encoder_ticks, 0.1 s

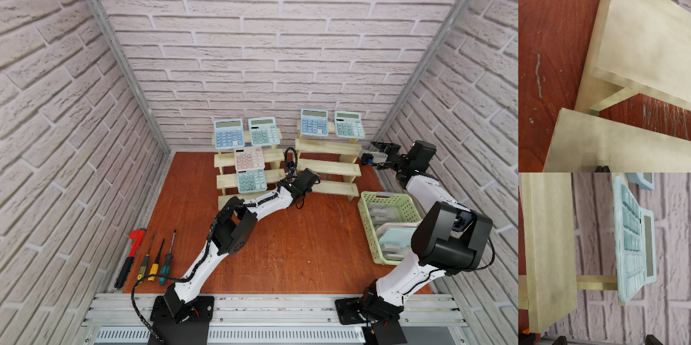R joints -27 106 80 6 -40 -93, 532 -406 245, 91 33 -27, 31 -8 95, 45. L joints -49 140 115 -19 -24 -53, 470 -126 79, 73 -23 -64, 7 -91 40, 0. Camera -48 60 799, 63 0 -78, 0 -100 1
1745,3252,2958,2114,1593,990,45,1493,3637,3361,1829,1776,1445,0

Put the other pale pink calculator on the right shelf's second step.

1803,3143,2931,1841,1857,993,46,1492,3653,3356,1794,1786,1446,0
